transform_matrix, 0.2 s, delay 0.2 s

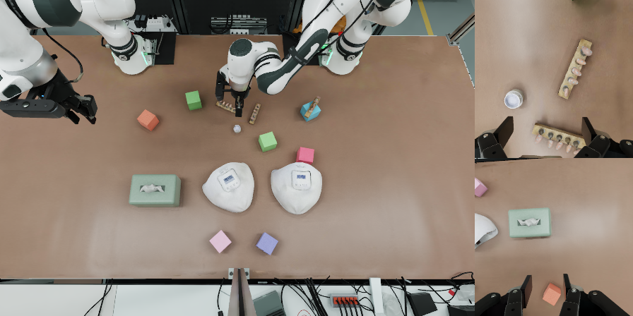R 540 -432 432, 13 2 -99, -3 -100 -2, 45. L 298 11 86, 1 -1 -100, -100 7 -1, 88. Camera 872 2 1065, -32 0 -95, 0 100 0
right matrix: 0.991 -0.027 0.128 0.540 -0.030 -0.999 0.016 -0.432 0.128 -0.020 -0.992 0.432; gripper: 0.045
left matrix: -0.072 -0.997 0.013 0.298 -0.997 0.072 -0.009 0.011 0.008 -0.013 -1.000 0.086; gripper: 0.088

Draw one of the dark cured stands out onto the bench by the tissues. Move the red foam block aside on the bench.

right matrix: 0.970 -0.067 0.232 0.527 -0.064 -0.998 -0.017 -0.397 0.233 0.002 -0.973 0.389; gripper: 0.046
left matrix: 0.091 -0.996 0.002 0.314 -0.996 -0.091 0.006 0.049 -0.006 -0.002 -1.000 0.100; gripper: 0.089
